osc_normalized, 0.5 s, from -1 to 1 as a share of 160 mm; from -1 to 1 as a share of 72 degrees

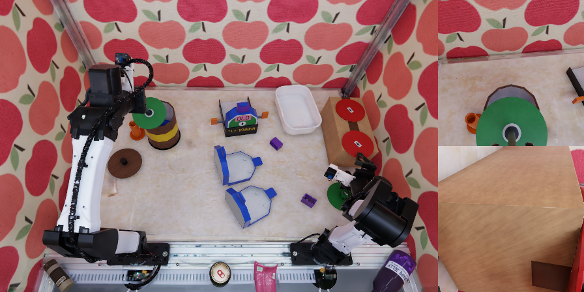R 299 -465 92, 93 -19 -30, 28 -12 95, 94. L 380 280 389, 83 -6 -55, -8 -100 -1, 20. Camera -141 50 963, 51 -1 -86, 0 -100 1

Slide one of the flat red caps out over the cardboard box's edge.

[0.027, -0.013, 0.038, -0.029, -0.056, 0.004, -0.99, 0.000, 0.000, 0.000, 0.000, 0.000, 0.000, 1.00]
